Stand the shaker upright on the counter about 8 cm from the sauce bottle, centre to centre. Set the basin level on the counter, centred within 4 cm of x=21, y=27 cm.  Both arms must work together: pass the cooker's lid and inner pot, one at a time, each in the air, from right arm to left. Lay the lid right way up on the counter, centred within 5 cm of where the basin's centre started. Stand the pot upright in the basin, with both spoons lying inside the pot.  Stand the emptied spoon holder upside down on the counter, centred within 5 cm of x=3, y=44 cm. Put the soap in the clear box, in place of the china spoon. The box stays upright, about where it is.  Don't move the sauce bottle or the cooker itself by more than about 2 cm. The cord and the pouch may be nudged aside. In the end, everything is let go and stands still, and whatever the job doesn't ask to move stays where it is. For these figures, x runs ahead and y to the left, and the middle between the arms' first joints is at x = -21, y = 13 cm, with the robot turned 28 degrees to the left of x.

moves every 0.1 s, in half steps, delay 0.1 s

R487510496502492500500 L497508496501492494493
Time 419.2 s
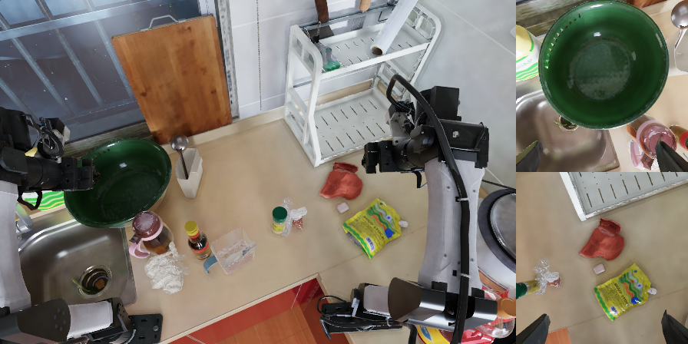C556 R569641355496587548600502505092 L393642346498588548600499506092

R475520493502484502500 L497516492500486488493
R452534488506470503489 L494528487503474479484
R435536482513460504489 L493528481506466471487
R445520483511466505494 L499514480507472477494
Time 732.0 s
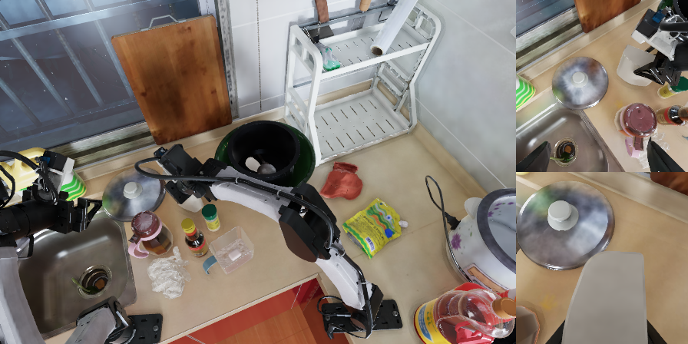C556 R437686368451576542565499576050 L402641332518571567596500474077

R509570495491502491500
R511568492491502489500
R511560492491502489500
R511558492491502491500
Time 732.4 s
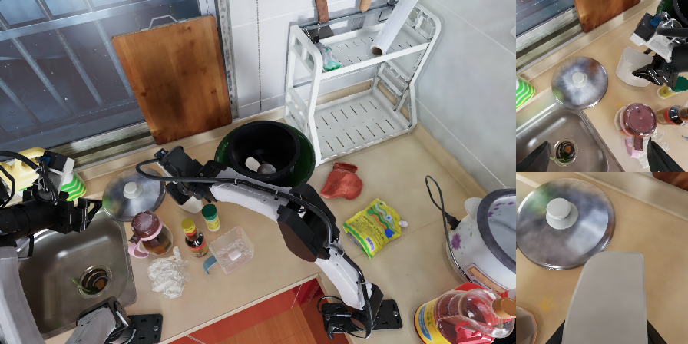C556 R437688368451576542565499576050 L402641332519571567596500473077

R511558494491502491500
R511560492491502491500
R509558495491502491500
R509558493491502491500
R509556493493502491500
R509556495493502491500
R511558494493502491500
R511556492493502491500
R511558492491502489500
R509554493493502491500
R509552493493502491500
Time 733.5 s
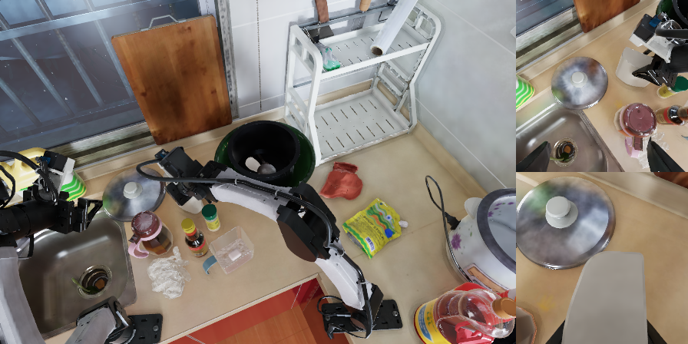C556 R437689368451576542565499576050 L402641332519571567596500473077

R509554495493502491500
R509554495493502491500
R509554495493502491500
R509552493493502491500
R509552493493502491500
R509548495493502491500
R509542495493502493500
R507540495493502493500
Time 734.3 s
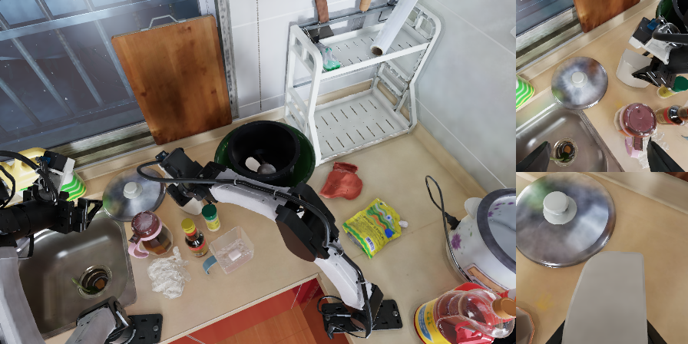C556 R437690368452577541565499576050 L402641332519571567596500473077

R507538495493502493500
R507538495493502493500
R507536495493502493500
R507534495495502493500
R507534495495502495500
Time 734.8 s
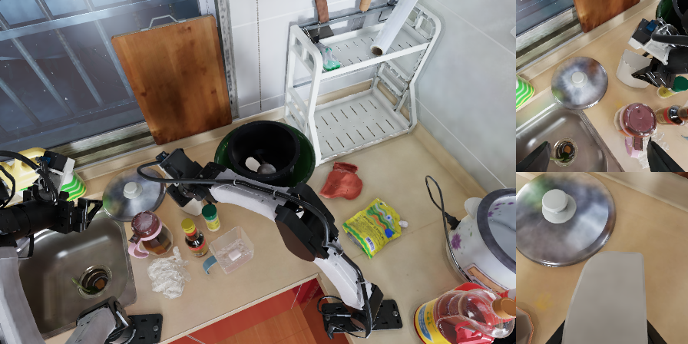C556 R437691368452578541565499576050 L402641332519572567596500473077

R507532495495502495500
R507534495495502495500
R507532495495502495500
R507532495495502495500
R507532495495502495500
R507532495495502495500
R507532495495502495500
R506528497495502495500
R504524497495502495500
R504524497
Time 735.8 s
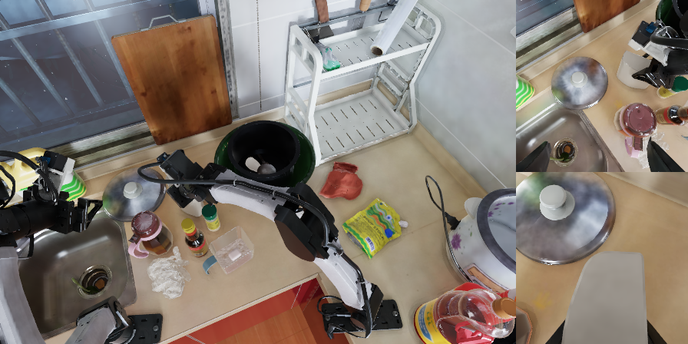C556 R438692368453578541565500576050 L402641332519572567596500473077

R504522497
R504522497
R504522497497500494521
R504522497497500494521
R504520497497500496512
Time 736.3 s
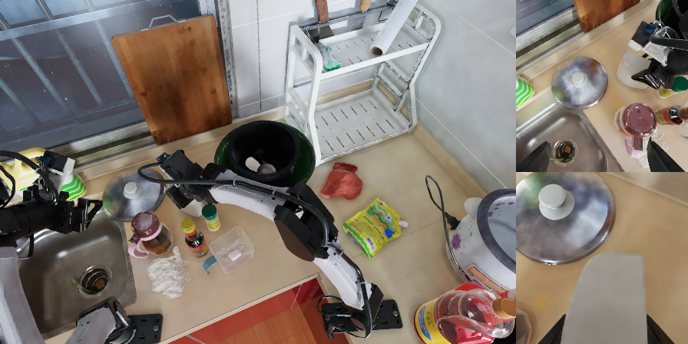C556 R438693368453579540565500576069 L402641332519572567596500473077

R504514497
R504512497
R502510498
R502510498
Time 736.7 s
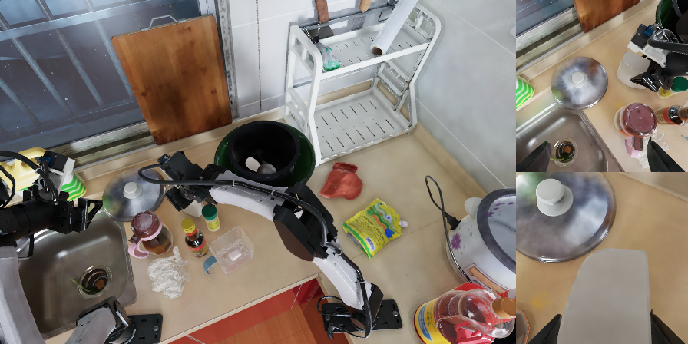C556 R438694367454579540565500576069 L402641332519572567596500473077

R502508498
R502494498
R502478498
R502450498
R496416503
R498392498505500505500
R507386491505500507500
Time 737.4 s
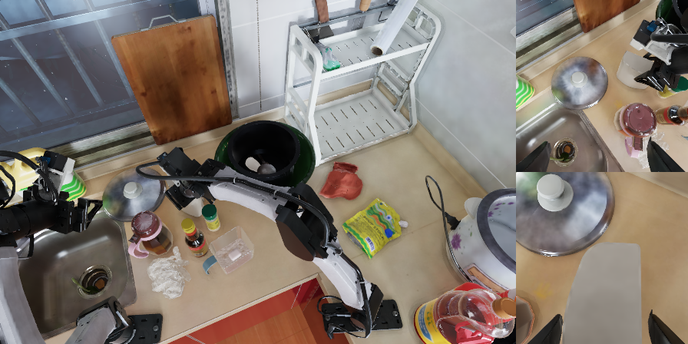C556 R440688366457582538565499576069 L402641332519572567596500473077

R532380468505500507500
R550358449505500509500
R541366456508500513500
R548370451508500513500
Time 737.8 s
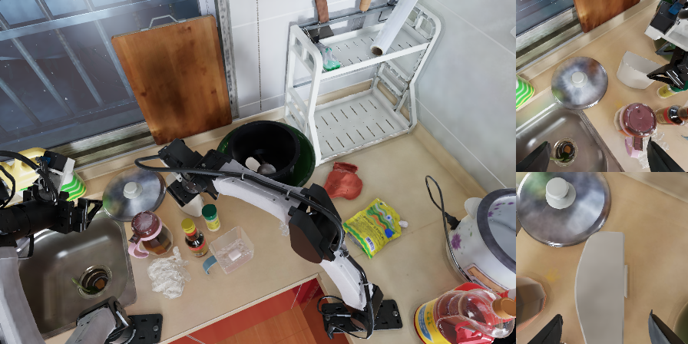C556 R445678363458583537566499575069 L402641332519572567596500473077

R562392435505500505500
R576396419
R578380415505498505500
R553400441507500507500
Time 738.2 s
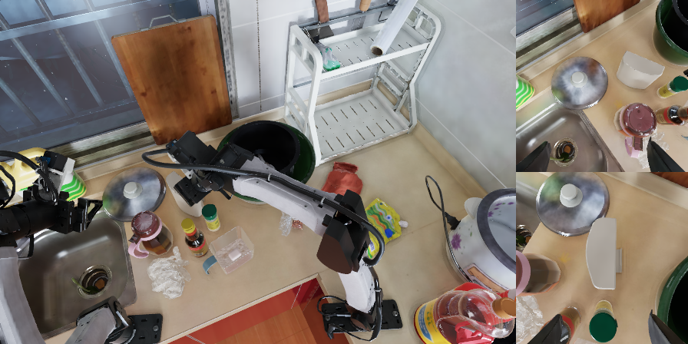C556 R457661352457582537566500575069 L402641332519572567596500473077

R528434468507500505500
R512474484
R505488489
R503486490
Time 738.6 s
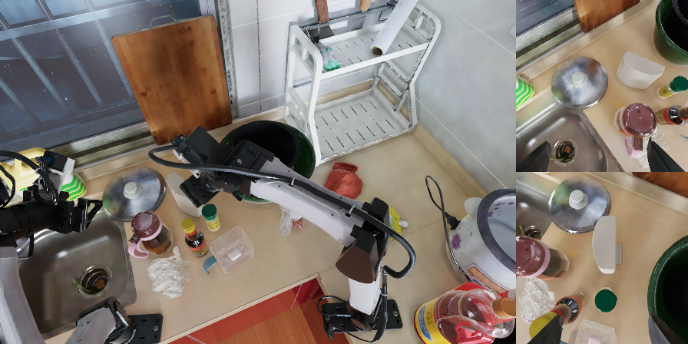C556 R460655349455581538566501575069 L402641332519572567596500473077

R503486490
R503486490
R503486490
R501484494
R502484498
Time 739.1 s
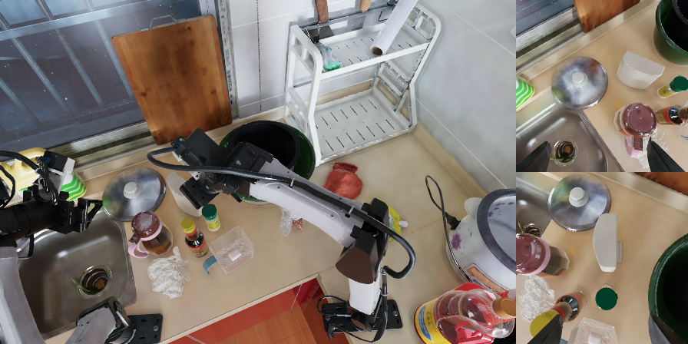C556 R460655348456581538566500576069 L402641332519572567596500473077

R502484500
R502484500
R502484498
R502484498
R502484498
R502484498
R502484498
R502484498
R502484500
R502486500
